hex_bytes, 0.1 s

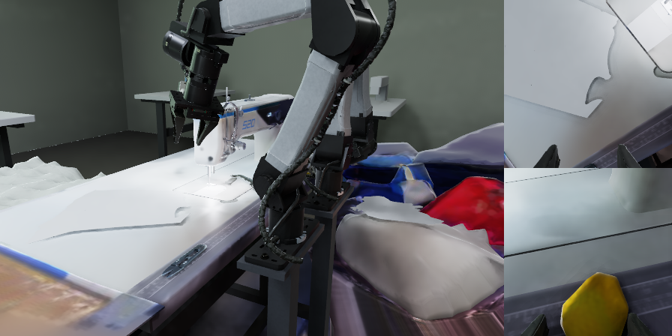R 167 318 1082, -70 49 52, 62 5 78, 61. L -132 157 767, -28 93 21, 90 18 41, 46. Camera 332, 0 27 96, 100 -1 0

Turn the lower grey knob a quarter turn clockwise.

8067FD80180580C801561800800800800800800826
